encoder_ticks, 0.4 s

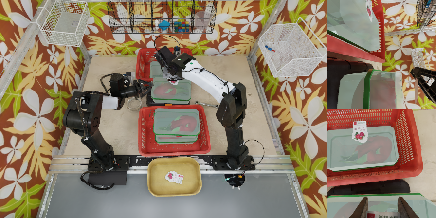R joints 44 118 115 -60 30 44, 413 -25 205, 63 -9 -77, -13 -99 1, 38. L joints -10 98 39 38 53 -65, 371 105 141, 41 -88 -22, -3 -25 97, 43. Camera -185 27 887, 49 1 -87, 0 -100 -1
2545,3390,3361,1363,2386,2547,38,1938,3163,2496,2478,2654,1312,43

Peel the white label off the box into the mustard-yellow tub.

2580,3245,3205,1387,2332,2465,33,1938,3162,2493,2481,2644,1319,39
